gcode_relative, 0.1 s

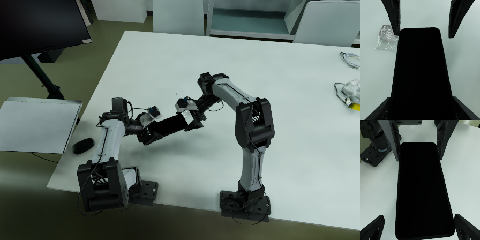R 276 56 151, -36 67 -64, 88 47 0, 94. L 220 160 144, 38 -66 -65, -86 -51 1, 78. Camera -196 4 858, 55 8 -83, 13 -99 -1

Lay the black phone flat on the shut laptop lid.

T1 G91 G1 X7.9 Y-4.1 Z-0.3 A-1.2 B-0.6 C-0.6 S94.2
T2 G91 G1 X0.6 Y12.8 Z6.6 A0.1 B0.1 C4.3 S37.1
